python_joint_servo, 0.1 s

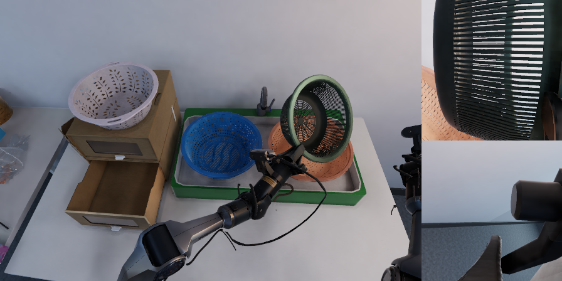R joints -24 92 -83 -50 31 11, 428 -543 319, 60 -71 -38, -29 -63 72, 67. L joints -56 124 -97 -25 -34 -19, 437 -178 276, 78 -62 12, -51 -51 69, 7. Camera -6 -2 889, 60 11 -79, 9 -99 -6
right.servo_j([-0.410, 1.609, -1.449, -0.874, 0.540, 0.194])
right.gripper.move(0.067)
left.servo_j([-0.981, 2.158, -1.685, -0.445, -0.592, -0.325])
left.gripper.move(0.007)

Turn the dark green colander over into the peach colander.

right.gripper.move(0.066)
left.servo_j([-0.970, 2.160, -1.688, -0.405, -0.565, -0.673])
left.gripper.move(0.000)
